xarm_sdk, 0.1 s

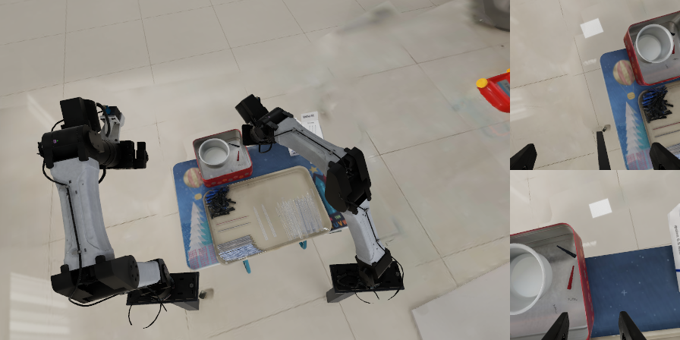R 450 10 149, 51 13 -85, 8 -99 -11, 42. L 276 351 311, 46 -1 -89, -2 -100 1, 95. Camera -152 31 941, 51 -2 -86, -5 -100 -1
right.set_servo_cartesian([449.6, 9.6, 149.0, -172.8, -31.1, 0.9])
right.set_gripper_position(381)
left.set_servo_cartesian([276.4, 350.6, 310.7, 179.6, -27.6, -0.8])
left.set_gripper_position(850)

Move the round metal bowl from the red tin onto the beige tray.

right.set_servo_cartesian([474.8, 65.5, 123.2, -169.0, -37.3, -4.2])
right.set_gripper_position(375)
